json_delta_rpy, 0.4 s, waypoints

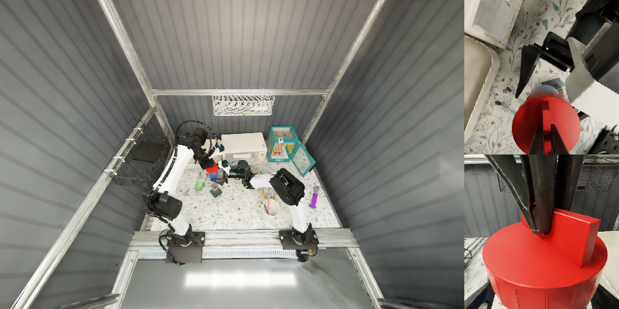R 313 161 190, 6 100 0, 100 -6 0, 92. L 316 165 264, 15 -30 -94, -87 -49 1, 6. Camera -115 49 882, 63 0 -77, -1 -100 -1

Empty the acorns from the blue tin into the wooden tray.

{"right": {"position": {"x": 1.2, "y": -0.1, "z": -0.5}, "rotation": {"roll": -0.1, "pitch": 0.2, "yaw": -0.4}}, "left": {"position": {"x": -0.1, "y": -0.1, "z": 0.0}, "grip": 0.00}}
